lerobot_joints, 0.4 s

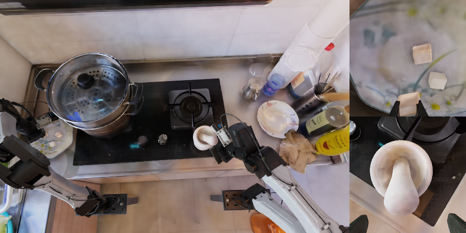R joints 28 56 45 -48 -4 -7, 215 -186 155, 42 30 -86, 58 -82 0, 89. L joints 43 119 95 -61 0 95, 303 594 72, 5 5 -100, -79 -61 -7, 17. Camera 28 5 924, 37 -2 -93, -3 -100 0
{"right_j1.pos": 27.6, "right_j2.pos": 56.0, "right_j3.pos": 45.2, "right_j4.pos": -48.3, "right_j5.pos": -4.0, "right_j6.pos": -6.9, "right_grip.pos": 97, "left_j1.pos": 43.1, "left_j2.pos": 119.1, "left_j3.pos": 94.5, "left_j4.pos": -61.1, "left_j5.pos": -0.4, "left_j6.pos": 95.0, "left_grip.pos": 19}

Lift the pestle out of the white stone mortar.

{"right_j1.pos": 27.8, "right_j2.pos": 60.3, "right_j3.pos": 41.0, "right_j4.pos": -39.4, "right_j5.pos": -7.5, "right_j6.pos": -11.3, "right_grip.pos": 61, "left_j1.pos": 47.5, "left_j2.pos": 97.2, "left_j3.pos": 72.4, "left_j4.pos": -61.6, "left_j5.pos": -0.5, "left_j6.pos": 107.5, "left_grip.pos": 17}
